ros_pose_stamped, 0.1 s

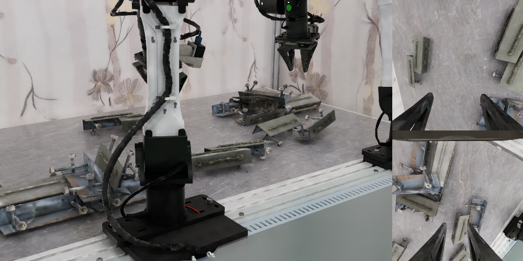R 325 -286 165, 6 -19 -98, -92 -39 2, 38. L 311 141 152, 23 -24 -94, -97 -1 -24, 80. Camera -628 649 401, 80 -51 -30, -54 -84 0
right_pose: {position: {x: 0.3247, y: -0.2858, z: 0.1652}, orientation: {x: 0.830, y: -0.550, z: 0.077, w: 0.061}}
right_gripper: {position: 0.0380}
left_pose: {position: {x: 0.3107, y: 0.1406, z: 0.1519}, orientation: {x: 0.688, y: -0.705, z: 0.171, w: 0.002}}
left_gripper: {position: 0.0798}

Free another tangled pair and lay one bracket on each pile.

right_pose: {position: {x: 0.3051, y: -0.2828, z: 0.1535}, orientation: {x: 0.824, y: -0.560, z: 0.053, w: 0.067}}
right_gripper: {position: 0.0372}
left_pose: {position: {x: 0.3172, y: 0.1032, z: 0.1401}, orientation: {x: 0.699, y: -0.686, z: 0.204, w: 0.002}}
left_gripper: {position: 0.0807}
